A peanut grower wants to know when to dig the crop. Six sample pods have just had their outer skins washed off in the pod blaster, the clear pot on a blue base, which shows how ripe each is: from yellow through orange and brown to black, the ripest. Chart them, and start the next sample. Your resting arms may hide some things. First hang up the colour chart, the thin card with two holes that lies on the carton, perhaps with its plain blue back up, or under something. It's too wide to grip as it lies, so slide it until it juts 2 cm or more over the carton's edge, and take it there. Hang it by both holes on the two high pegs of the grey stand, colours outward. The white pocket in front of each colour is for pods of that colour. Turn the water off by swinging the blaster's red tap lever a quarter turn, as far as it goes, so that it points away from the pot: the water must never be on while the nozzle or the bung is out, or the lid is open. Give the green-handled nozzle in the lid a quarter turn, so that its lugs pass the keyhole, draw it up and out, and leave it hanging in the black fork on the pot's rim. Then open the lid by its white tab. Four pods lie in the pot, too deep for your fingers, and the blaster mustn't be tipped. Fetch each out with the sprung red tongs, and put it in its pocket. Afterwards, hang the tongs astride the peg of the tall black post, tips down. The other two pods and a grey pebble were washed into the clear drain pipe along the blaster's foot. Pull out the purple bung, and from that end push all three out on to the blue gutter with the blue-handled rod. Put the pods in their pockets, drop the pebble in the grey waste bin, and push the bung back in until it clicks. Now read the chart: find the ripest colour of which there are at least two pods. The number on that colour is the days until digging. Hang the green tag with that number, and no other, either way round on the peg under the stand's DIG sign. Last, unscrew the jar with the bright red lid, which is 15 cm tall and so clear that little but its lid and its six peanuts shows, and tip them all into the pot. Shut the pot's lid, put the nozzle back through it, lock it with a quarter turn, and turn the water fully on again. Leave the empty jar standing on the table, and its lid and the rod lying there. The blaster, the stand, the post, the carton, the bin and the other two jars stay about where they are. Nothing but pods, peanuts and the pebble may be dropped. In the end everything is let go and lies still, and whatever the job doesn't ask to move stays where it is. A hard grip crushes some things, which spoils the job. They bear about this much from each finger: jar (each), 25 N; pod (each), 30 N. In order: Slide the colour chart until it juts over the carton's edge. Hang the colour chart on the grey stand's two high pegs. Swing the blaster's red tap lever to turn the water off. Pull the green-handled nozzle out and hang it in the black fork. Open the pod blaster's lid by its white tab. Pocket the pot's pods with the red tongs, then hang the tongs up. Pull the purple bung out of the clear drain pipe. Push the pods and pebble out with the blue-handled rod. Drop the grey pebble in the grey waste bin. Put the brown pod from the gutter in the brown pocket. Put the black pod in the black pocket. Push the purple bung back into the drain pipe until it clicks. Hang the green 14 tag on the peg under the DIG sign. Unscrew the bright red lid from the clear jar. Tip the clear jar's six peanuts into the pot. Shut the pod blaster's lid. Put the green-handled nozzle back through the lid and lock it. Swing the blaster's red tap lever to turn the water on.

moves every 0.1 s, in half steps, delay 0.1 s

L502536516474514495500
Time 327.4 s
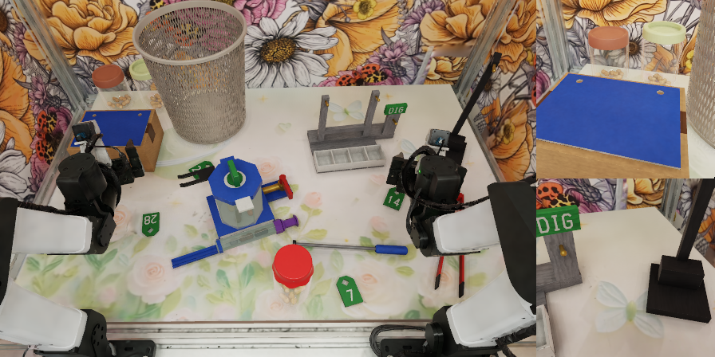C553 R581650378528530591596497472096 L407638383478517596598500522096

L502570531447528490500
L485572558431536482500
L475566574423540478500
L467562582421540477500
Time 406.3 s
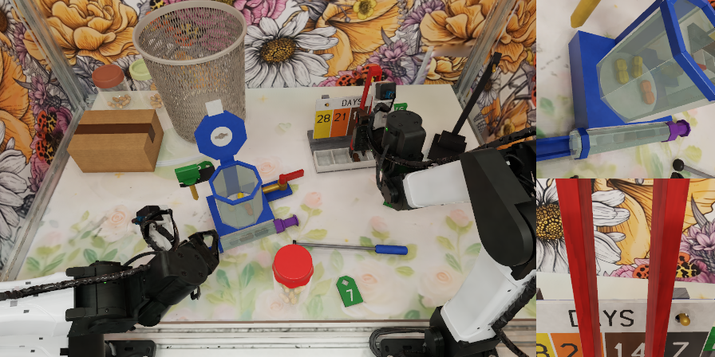C553 R550634402487517598599501513030 L464648331526552581580441512050

R451412460493500498500
R413400441500494500500
R394406432502492501500
R391426429498494501500
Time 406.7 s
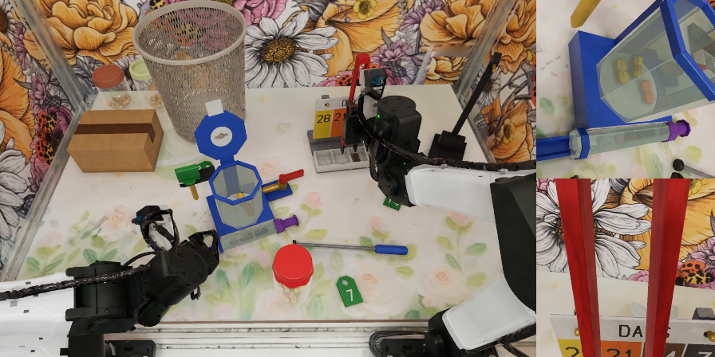C553 R539622396482518597598500519030 L464648331526552581580441512050

R394438428496496499500
R397434429498496501500
R401426428500496500500
R401422428501496502500
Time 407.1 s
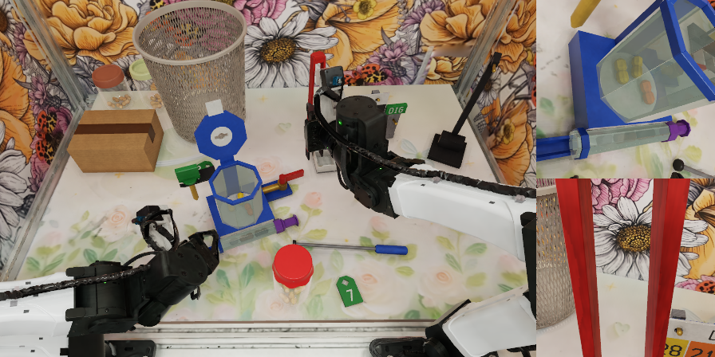C553 R516614384471519594595499530030 L464648331526552581580441512050

R401418428501496502500
R398416427501496504500
R399418429502494506500
R396432434502494508500
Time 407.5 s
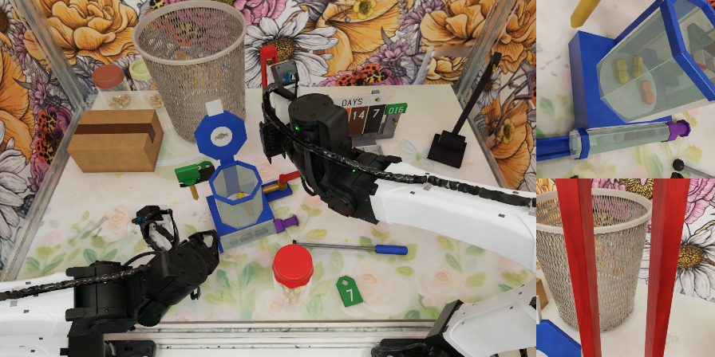C553 R495601372461516591592500540030 L464648331526552581580441512050

R393450439503492512500
R430504459505496511500
R467546480506500513500
R501582498505506511500
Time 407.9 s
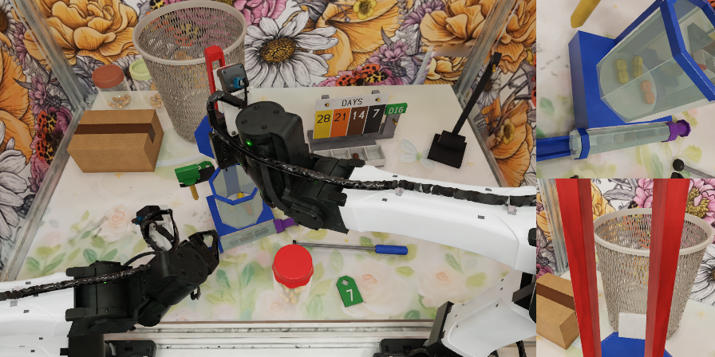C553 R477596362451513586587502549030 L464648331526552581580441512050

R509602502503508510500
R516594504502508508500
R520580505503508510500
R524562504502508506500
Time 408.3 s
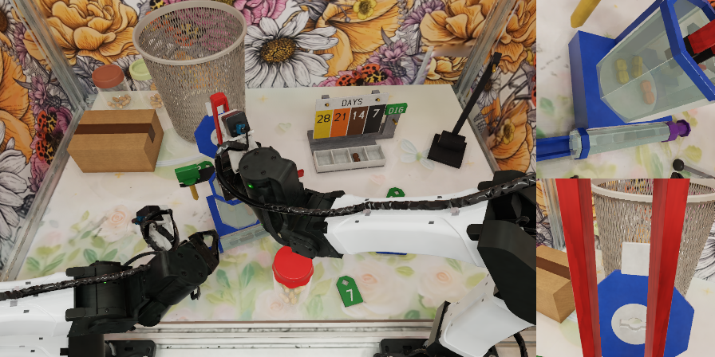C553 R477617361452516586587500549030 L464648331526552581580441512050

R525556501501508504500
R519530501501506504500
R516508504502506506500
R510490506502506506500
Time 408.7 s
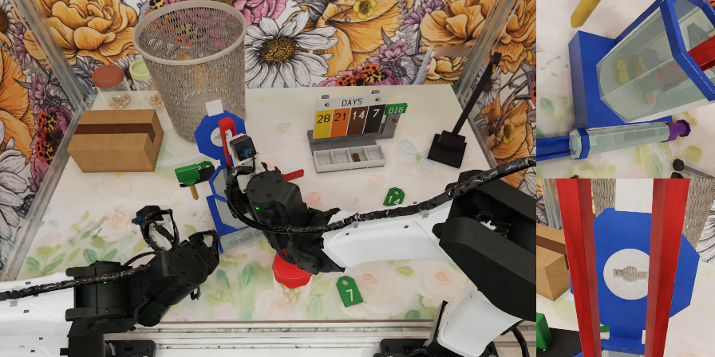C553 R479628360452517586587499549030 L464648331526552581580441512050

R510486506502506506500
R510490506501506504500
R510490506501506504500
R510490506501506504500
R510492506501506504500
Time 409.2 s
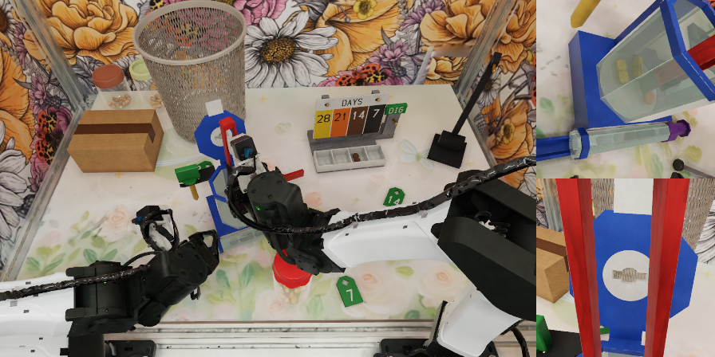C553 R479627360452516586588500548030 L464648331526552581580441512050

R507492502
R504494501
R502494499
R500496500
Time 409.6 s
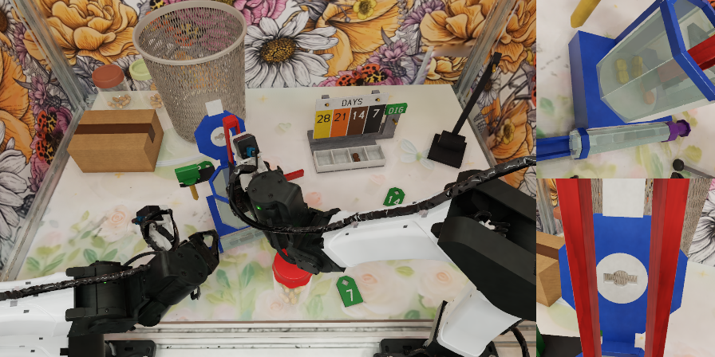C553 R480627361454516588589501546030 L464648331526552581580441512050

R499496498
R499496498
R499496498
R499496498
R499496498
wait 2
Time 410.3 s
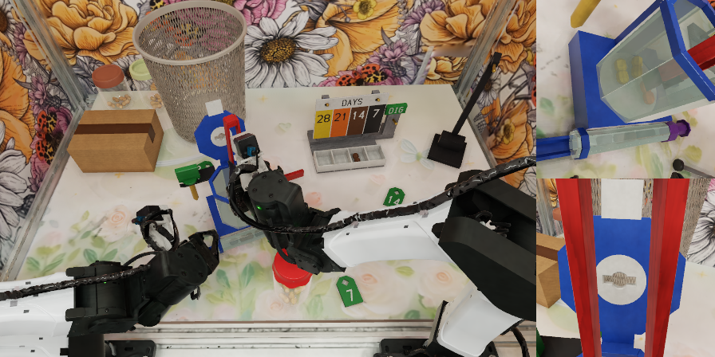C553 R481626361455515588589501546030 L464648331526552581580441512050

hold
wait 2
R503506497501500504500
R509512493504500505500
R509528493
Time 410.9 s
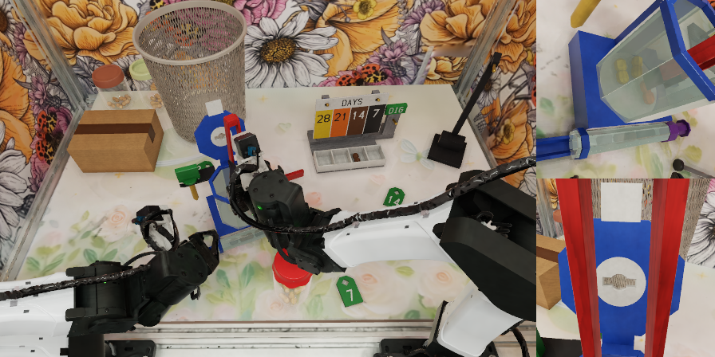C553 R481626361454514588589502546030 L464648331526552581580441512050

R505542496500500500500
R500536500
R496538501496500495500
R498534501496500493500
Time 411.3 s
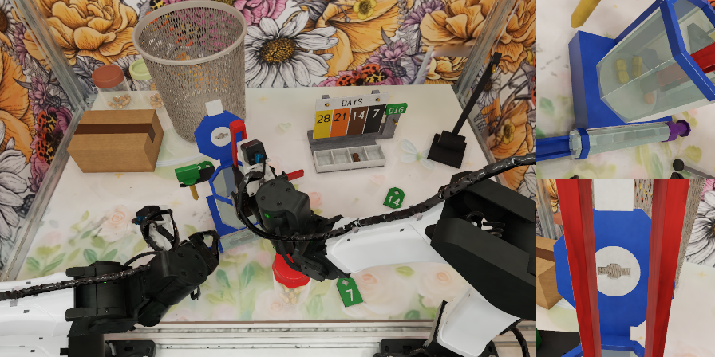C553 R482628360454512588589503546030 L464648331526552581580441512050

R499530502496500493500
R499530502496500493500
R499528502496500493500
R498530501496500493500
R498530501496500493500
R498526501496500495500
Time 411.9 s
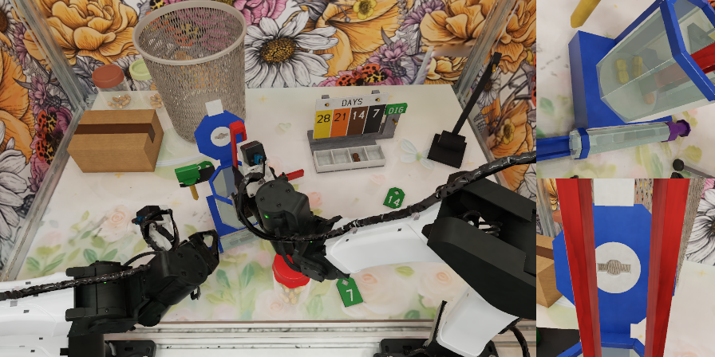C553 R482630360454513588589503546030 L464648331526552581580441512050

R500518500497500497493
R500510500499500498493
R500502500500500500495
hold
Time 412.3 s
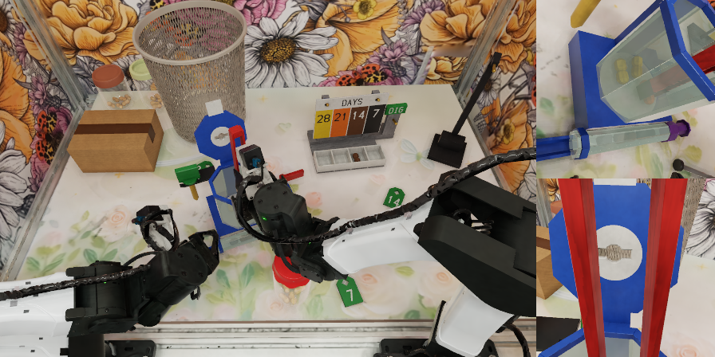C553 R482632360455515588589501546025 L464648331526552581580441512050

hold
hold
R500498500500500500495
R500498500500500500495
hold
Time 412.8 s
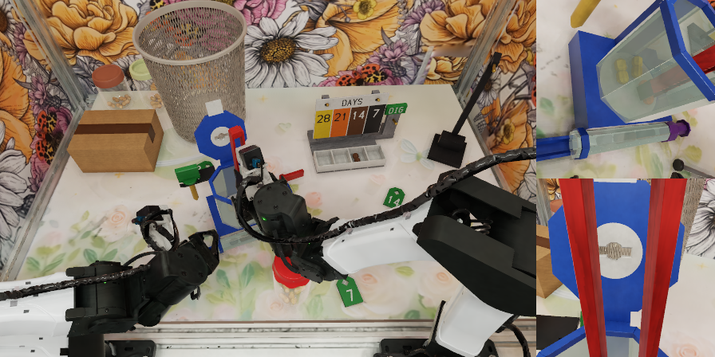C553 R482633360455515588589501546023 L464648331526552581580441512050

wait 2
R500500500500500500490
hold
R500498500500500500504
hold
